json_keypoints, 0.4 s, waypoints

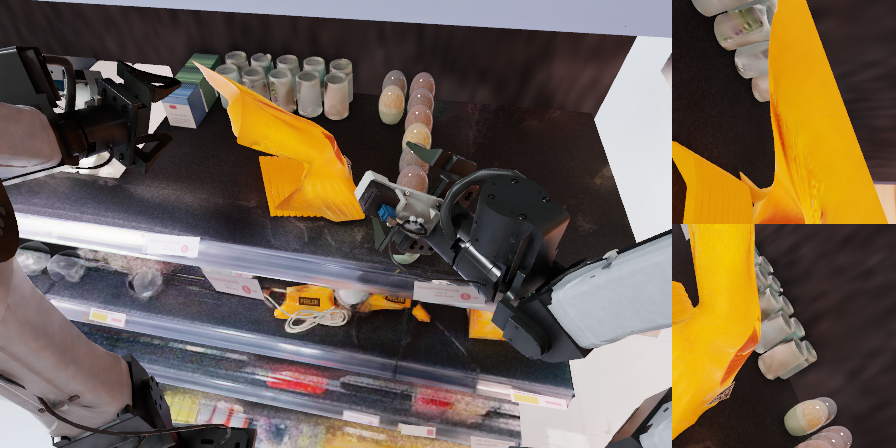R 306 -10 176, 82 56 -6, 38 -46 80, 92. L 416 321 195, 84 -44 -32, 15 -38 91, 92. Camera -95 29 549, 65 6 -76, 7 -100 -2
{"right": {"points": [207.1, -77.9, 184.2, 284.6, 15.7, 131.5, 327.3, -36.4, 221.3]}, "left": {"points": [314.9, 373.1, 233.1, 424.1, 299.2, 246.2, 407.8, 342.1, 143.8]}}

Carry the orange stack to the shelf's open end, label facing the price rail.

{"right": {"points": [226.0, -28.2, 176.4, 305.9, 64.1, 125.1, 341.2, 18.9, 221.5]}, "left": {"points": [342.3, 383.8, 238.3, 449.3, 308.3, 258.4, 433.9, 341.7, 152.4]}}
